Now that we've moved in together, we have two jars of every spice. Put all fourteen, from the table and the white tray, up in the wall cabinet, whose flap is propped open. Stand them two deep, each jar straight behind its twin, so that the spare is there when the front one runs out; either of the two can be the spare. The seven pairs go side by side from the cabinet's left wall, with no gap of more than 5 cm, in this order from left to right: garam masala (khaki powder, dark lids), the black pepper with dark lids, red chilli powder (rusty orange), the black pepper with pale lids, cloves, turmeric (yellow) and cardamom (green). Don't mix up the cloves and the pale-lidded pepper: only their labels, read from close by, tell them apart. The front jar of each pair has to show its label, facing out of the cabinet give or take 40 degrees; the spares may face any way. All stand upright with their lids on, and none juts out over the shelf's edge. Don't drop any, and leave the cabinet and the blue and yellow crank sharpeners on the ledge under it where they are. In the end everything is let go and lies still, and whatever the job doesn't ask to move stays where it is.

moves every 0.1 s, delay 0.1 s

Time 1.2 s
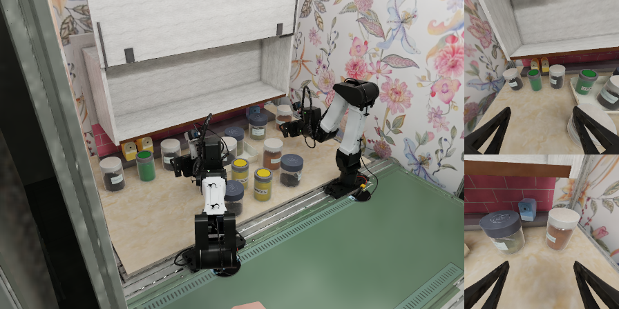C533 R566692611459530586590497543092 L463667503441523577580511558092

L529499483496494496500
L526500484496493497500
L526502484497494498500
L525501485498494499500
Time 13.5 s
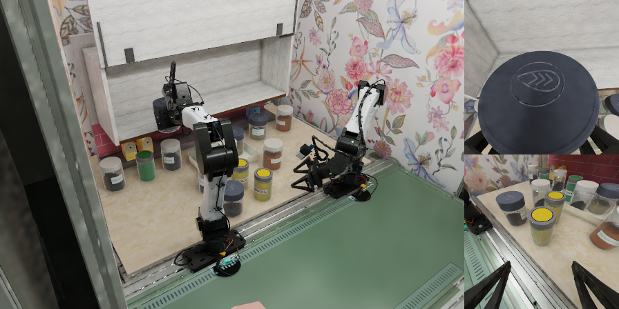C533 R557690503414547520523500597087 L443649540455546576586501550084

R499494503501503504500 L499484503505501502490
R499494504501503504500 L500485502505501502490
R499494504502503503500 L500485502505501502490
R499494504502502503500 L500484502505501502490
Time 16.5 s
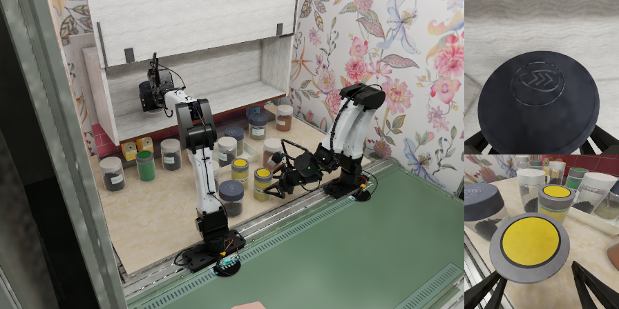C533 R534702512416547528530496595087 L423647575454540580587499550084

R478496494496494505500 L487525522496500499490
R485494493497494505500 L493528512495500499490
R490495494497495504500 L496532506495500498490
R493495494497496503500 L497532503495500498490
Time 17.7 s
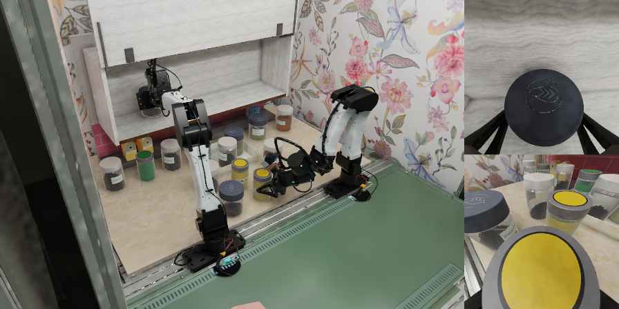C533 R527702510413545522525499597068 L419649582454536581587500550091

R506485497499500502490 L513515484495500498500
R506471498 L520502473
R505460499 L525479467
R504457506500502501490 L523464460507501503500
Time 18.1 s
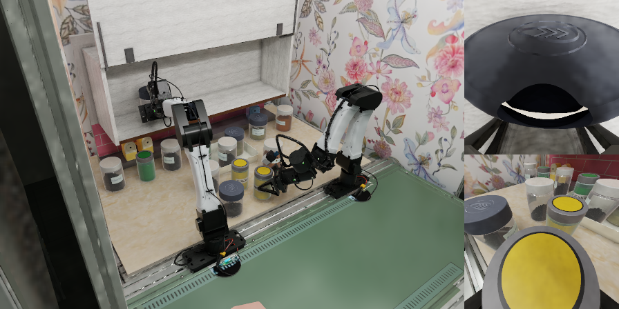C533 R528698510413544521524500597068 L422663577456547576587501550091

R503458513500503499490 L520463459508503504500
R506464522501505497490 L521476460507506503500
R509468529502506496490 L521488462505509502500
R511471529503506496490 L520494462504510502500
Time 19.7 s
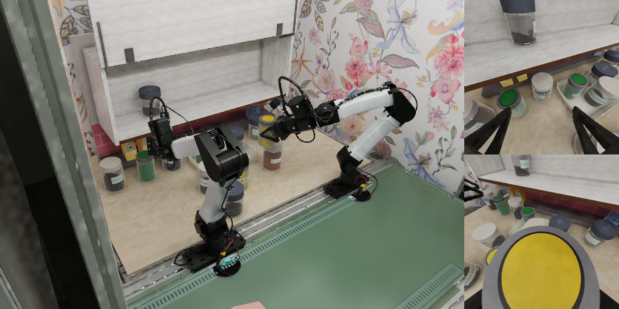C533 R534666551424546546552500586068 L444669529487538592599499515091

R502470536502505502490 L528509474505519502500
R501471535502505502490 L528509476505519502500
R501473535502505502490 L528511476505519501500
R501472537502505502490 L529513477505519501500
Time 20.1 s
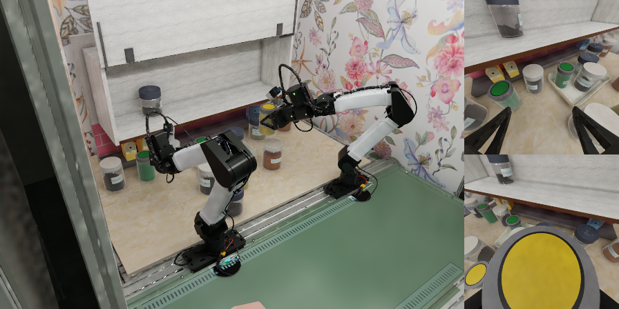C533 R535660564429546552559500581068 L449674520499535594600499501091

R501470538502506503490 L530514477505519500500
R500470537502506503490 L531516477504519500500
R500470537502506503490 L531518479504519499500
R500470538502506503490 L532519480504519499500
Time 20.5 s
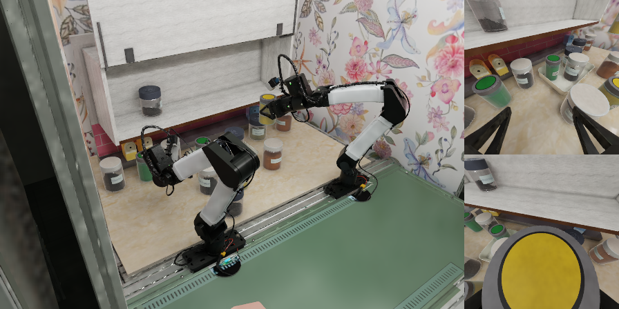C533 R536656578434547559566500575068 L455680513512532594599501488091

R501470538502506503490 L533521481504518498500
R501470538502506503490 L533524483503517497500
R501471535502505503490 L532522485503516497500
R501473531503505503490 L529519488503515497500
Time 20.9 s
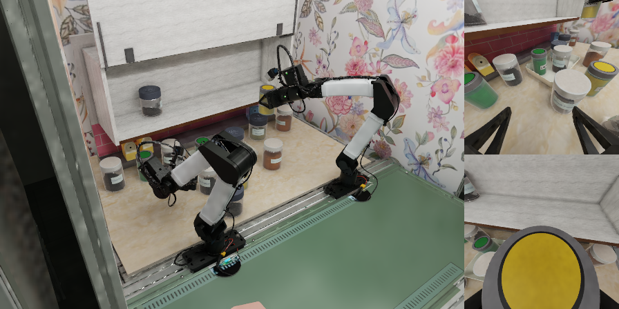C533 R536652592440547564573500568068 L461687508525530592596502474091

R500476525503504502490 L526515489503512497500
R499479514503502502490 L521509492503509496500
R499479512503502502490 L519507493502508496500
R500479511502502503490 L517505494502507495500
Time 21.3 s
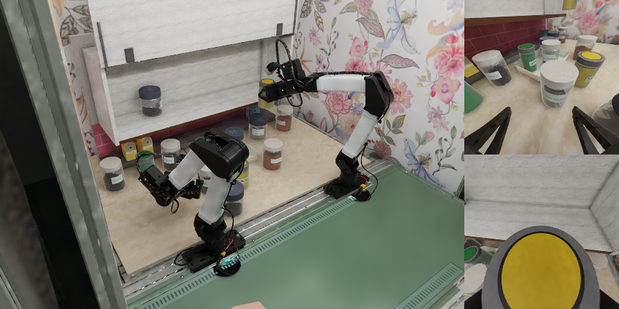C533 R536649600443547567576500565068 L466692506533529590593504465091

R501478513503502503490 L516505494502506495500
R501479512503502503490 L516504495501506495500
R501480510503502503490 L515504495501505494500
R500480509503502503490 L515504495501505494500
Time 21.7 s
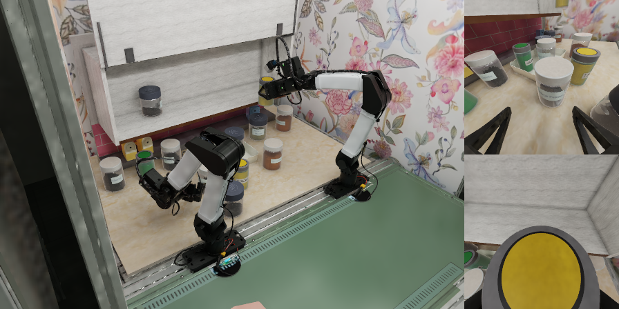C533 R537648604444547569578500563068 L468695506536528589592506461091

R500480510503502503490 L515504495501505494500
R500480510503502503490 L516504495501505494500
R500480507503501503490 L514501496501504494500
R500481504503501502490 L513499496500503493500
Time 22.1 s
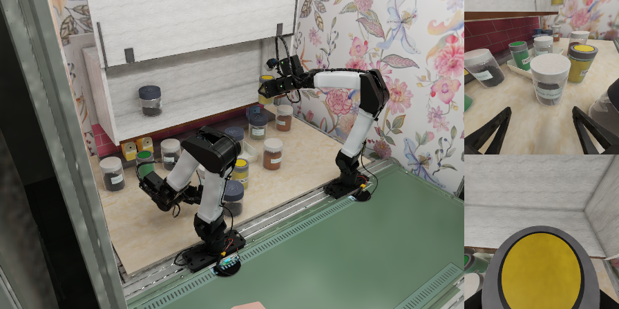C533 R537647606446547570579500561068 L469697505538528588591506459091

R500482502503500502490 L511497497501503494500
R499482501503500502490 L510497497501503494500
R499483501503500503490 L510497497501503494500
R499483501503500503490 L510497497500502493500
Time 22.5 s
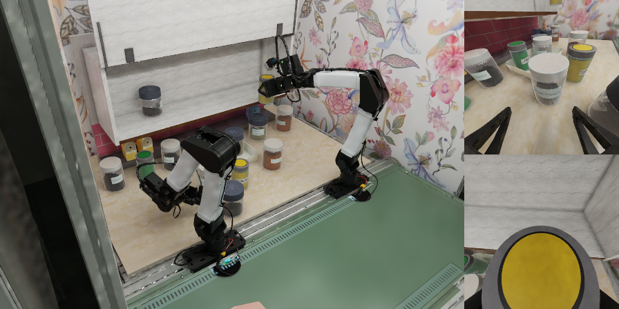C533 R537647607446547570579500561068 L470697505539527588591506458091

R499484501502500503490 L508498498500502494500
R500488501 L506499498499501495500
R501493500 L504499499499501497500
L503500499
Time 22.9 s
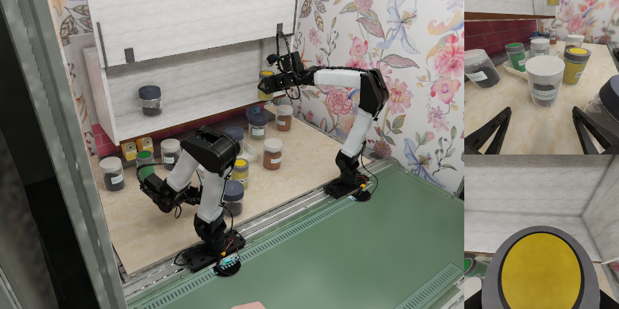C533 R536643607445544571579500561068 L471696504541525588590502457091

hold
hold
hold
hold
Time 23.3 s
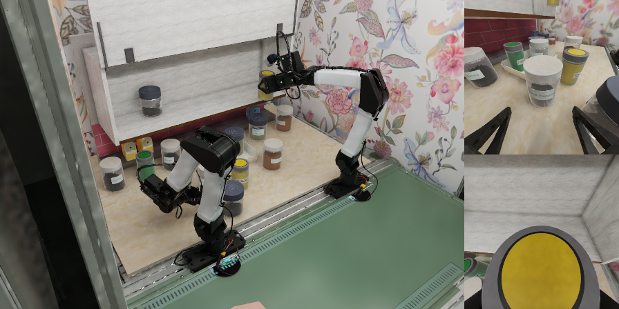C533 R536643607445545571579500561068 L472697504542525587590500457091

hold
R492499511 L502501507
R483498524501500501490 L506503512
R475497534 L507505516
R471502538 L503505519499497501500
R469504538 L498504522499495502500
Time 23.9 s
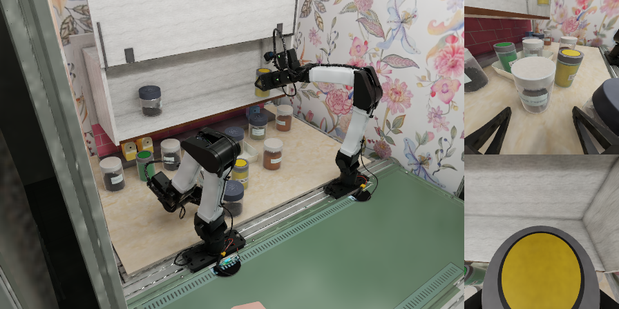C533 R532643614446545571580501561068 L477698506547524585588498452091

R471502535503499501490 L496504523499494502500
R470501536503499501490 L496504523499494502500
R470501537503499501490 L495503525500493503500
R472502536 L495502524501493503500
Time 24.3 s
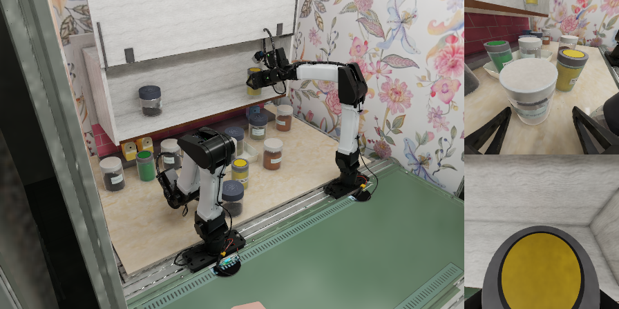C533 R524645625446546570580501561068 L481700512548525584587497451091

R473505535 L495502524502493503500
R473508534 L494501525502492503500
R472509534 L494500524502493503500
R473513533 L494499524503493503500
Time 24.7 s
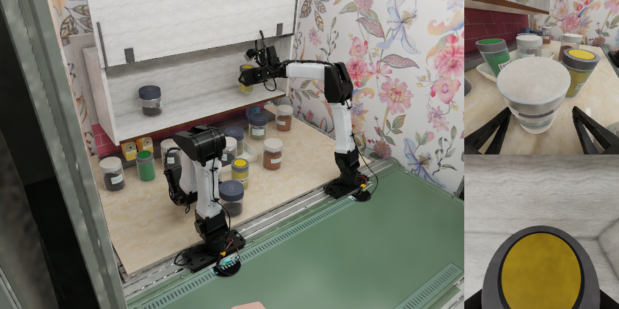C533 R515646636445544571580501560068 L483702517548526584587496451091

R479515526 L492497522503493503500
R484515520 L491496520503493504500
R491519511 L489494516504493504500
R494520506 L488495513503493503500
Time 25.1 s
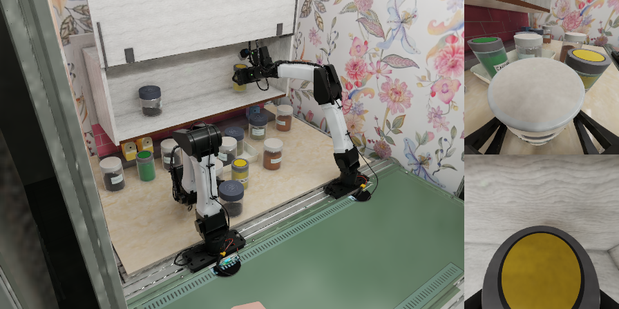C533 R509648643445543571580501561068 L485703521548526584587496451091

R496520503 L488496510503493503500
R496521503 L489496509502494503500
R496520503499499498519 L489496508502495503468
R496515503500499499519 L490497507502495502469
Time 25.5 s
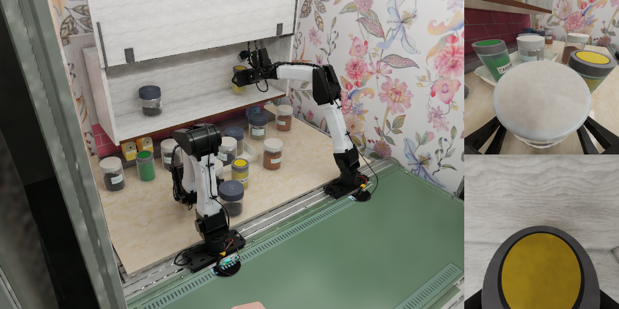C533 R509651644445544571579501561069 L484702522546526585588498453085

R496513503500499499515 L491497507502496502481
R497517502498499497500 L493497505502497502481
R498521501497500496500 L495497504502498501481
R499522501497500496500 L497498502
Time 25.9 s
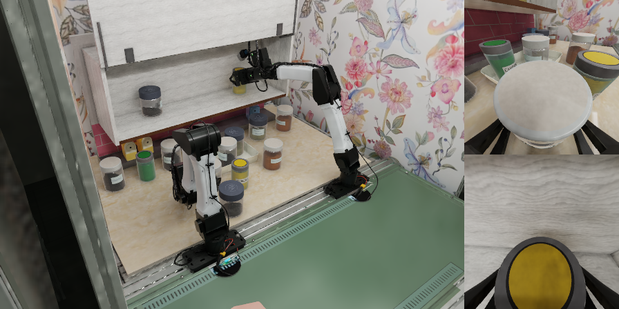C533 R508648644444540572579501561085 L482702523543526587590499456080

R503515491497500497500 L497491498
R507508481498500497500 L496484495502501501490
R515504470498500498500 L498471495
R522488462 L500462495
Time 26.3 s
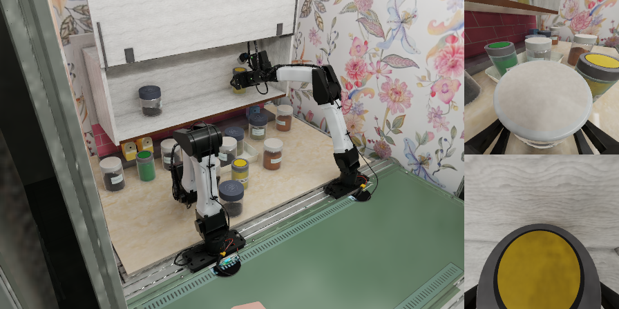C533 R510654643445545571579501561085 L481700523541525588591500458080

R528473462503500503500 L505461499499501499490
R532469467505500505500 L507465502496499497490
R536477472505500504500 L507471508494495495490
R537488474504499503500 L505473513493492494490
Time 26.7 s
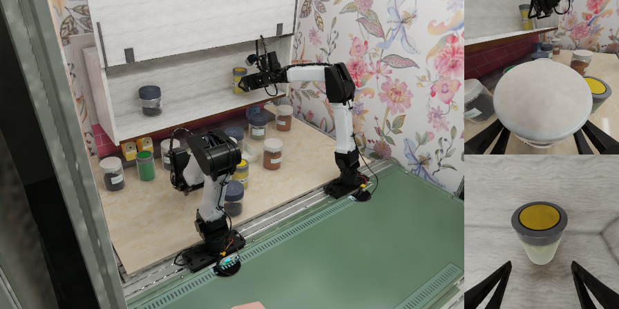C533 R519650632445544571579501562085 L480684525538521590591506459080

R537493476503499502500 L501474515493489495490
R538494477503499502500 L497472520495486496490
R538492476504498503500 L496471523496485497490
R536492477504498503500 L496472524497484497490
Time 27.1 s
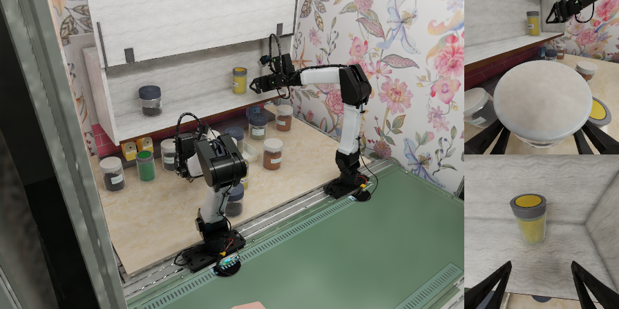C533 R532649625444542572579500561085 L482674531532523592594503467080

R537493478504497503500 L494472525497482498490
R537494479503497503500 L493470527498481498490
R536497479503496502500 L492470527499481499490
R536498478503496502500 L491470529499480499490
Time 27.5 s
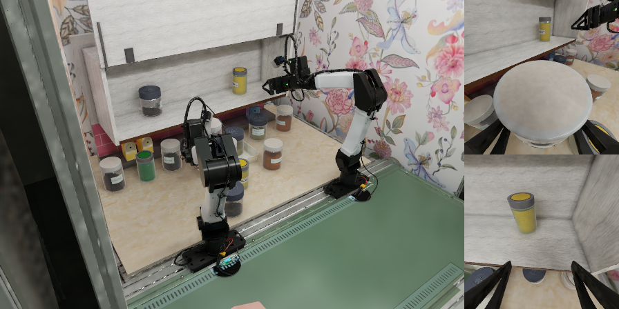C533 R545648620443538573579501561085 L482665540519525595598501480080

R536499478503495502500 L490473530499479499490
R535501478503495502500 L491475530499479499490
R535501479503495502500 L490473530499478499490
R533502478502495502500 L489472529499478500490
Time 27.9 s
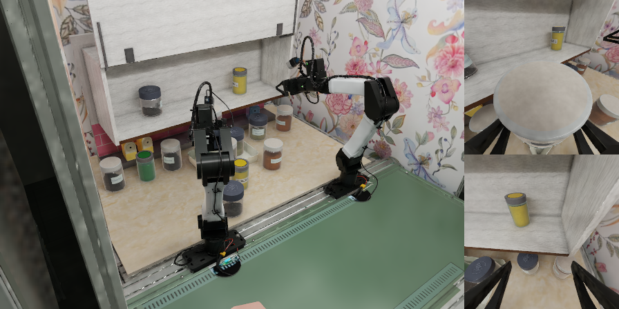C533 R560646615442534574579501562085 L482657550504525597600500496080

R530503479502494501500 L489473527500479500490
R519504482501494501500 L490480518500483500490
R514508483499494500500 L490486513500485500490
R512511484498494500500 L491488512499487500490
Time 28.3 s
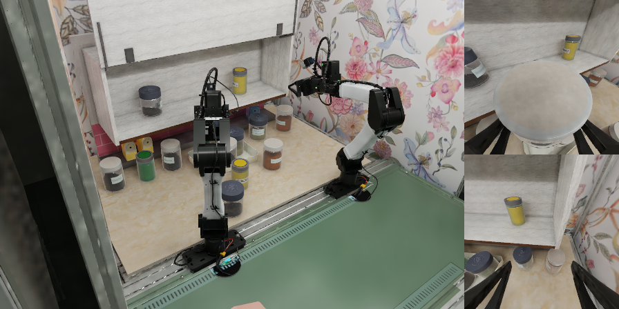C533 R571644612440528575578499562085 L481650559488525596599500512080

R513512485497495500500 L494486513500488500490
R513511486497496500500 L496484511501490500490
R508511486497496500500 L496485508501491500490
R506512487497496500500 L496488506501493500490
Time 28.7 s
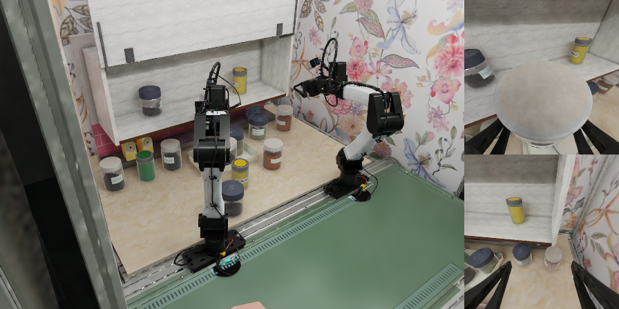C533 R576643610439526575577499564085 L480647563479526594598500522080

R505513488496496500500 L496489506501493500490
R506513490496497500500 L498490506500494500490
R505513490496497500500 L499489506500495500490
R504513489496497500500 L499488505501495500490
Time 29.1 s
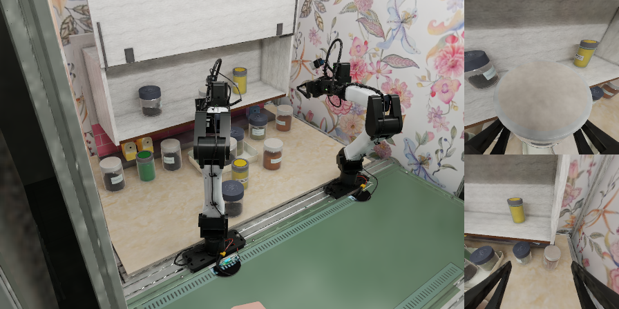C533 R579643609438525574576499565085 L480646566474526593596500527080

R502513490496497500500 L498491503501496501490
R500512491496498500500 L499493501501497501490
R498512493495498500500 L499495500
R498512494495498499500 L500494500
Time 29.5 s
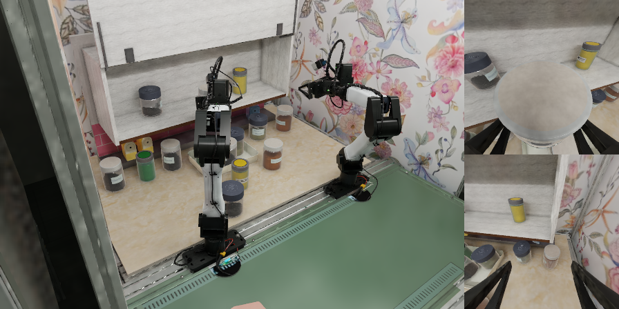C533 R580644608437524574576499565085 L479645567471526592595500530080

R498512494495498499500 L500493500
R499512494495499500500 L501493500
R499509495496499500500 L501494500
R499507496 L500495500
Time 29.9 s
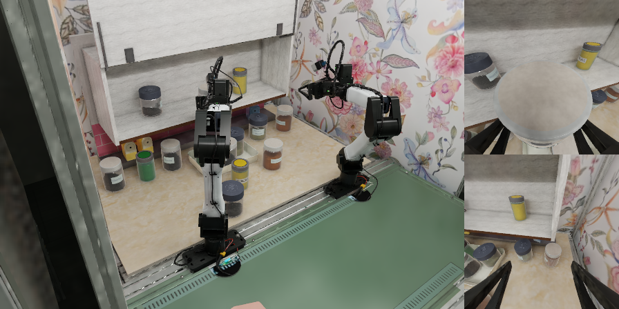C533 R580645607436526572575500566085 L479644567470526592595501530080

R499504498 L500497500
R500502499
hold
hold
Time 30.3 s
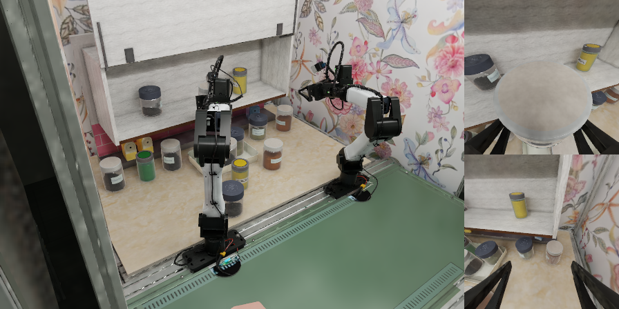C533 R580647606436528571575501567085 L479643567470525592595501531080

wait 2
L494500514
L488500527
L484501538499501501490
L482506541
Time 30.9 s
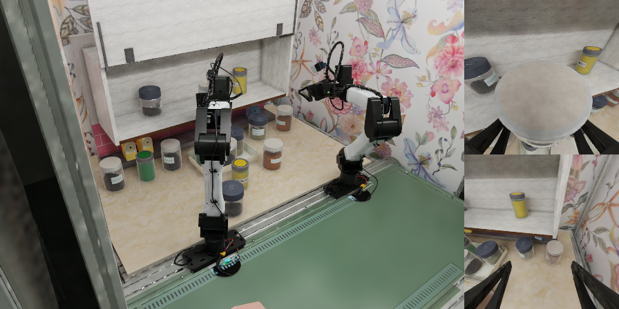C533 R580647606436528571575501567085 L479642572470525592595500531080

L482507541
L486507538
L487506538499503501490
L487507539
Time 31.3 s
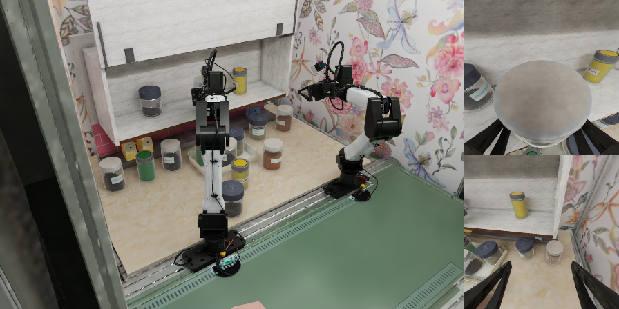C533 R580647606436528571575501567085 L473643586468525592595500532080

L486507539
L485509539
L485512539498502501490
L485513538498502501490
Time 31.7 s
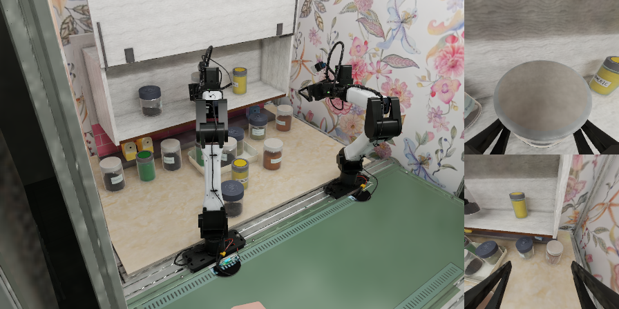C533 R580647606436528571575501567085 L469644599469524592595500532080

L485516536497502501490
L485519534497502501490
L488519527496502501490
L489518520496502501490
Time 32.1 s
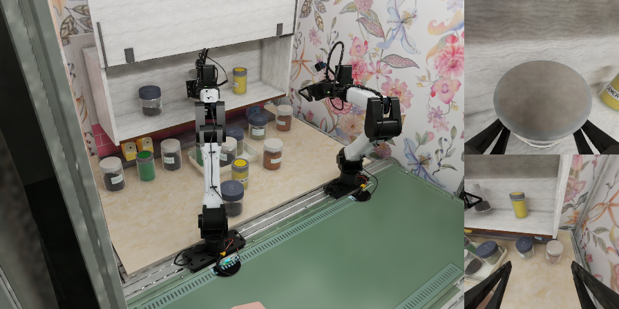C533 R580647606436528571575501567085 L465646612469523592595500532080

L493521511496502501490
L495522505497502501490
L495521502497502501490
L495521501498502501490
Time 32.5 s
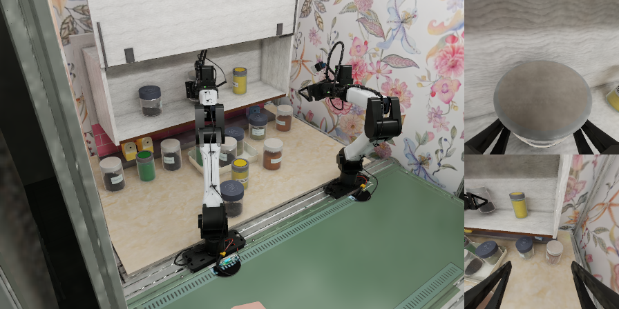C533 R580647606436528571575501567085 L464649615469524592595500532080

L495518501498502501514
L495515501499502501513
L495509501499502501511
L495512500
